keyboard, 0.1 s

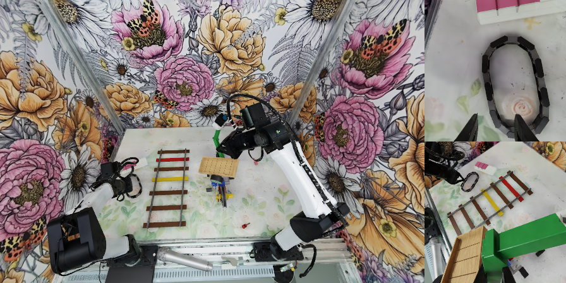R 27 517 392, -69 68 26, 50 19 84, 14. L -446 820 375, -22 90 39, 94 9 32, 37. Camera 885, 0 77 63, 100 0 0

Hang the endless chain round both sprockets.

R> x14 L> d4 r2 s1 k3 e6 j1 x5
